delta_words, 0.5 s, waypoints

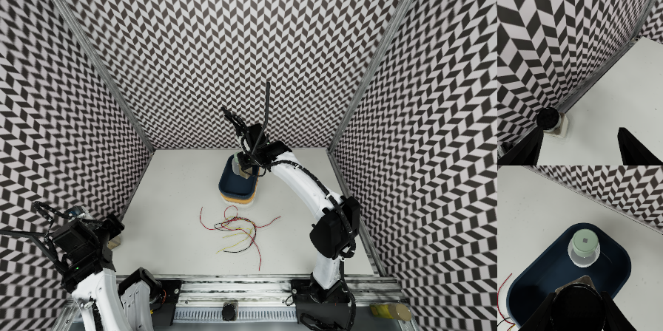R -21 536 478, -35 74 58, 85 0 52, 40. L -526 596 222, -57 52 63, 74 0 67, 74. Camera 796, -1 77 63, 100 1 0

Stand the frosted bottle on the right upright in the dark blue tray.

R left 3 up 13 away 3 tipaway 2 ccw 1 tipleft 1 close 40 L left 40 down 27 near 25 tipnear 2 ccw 10 tipright 2 open 1
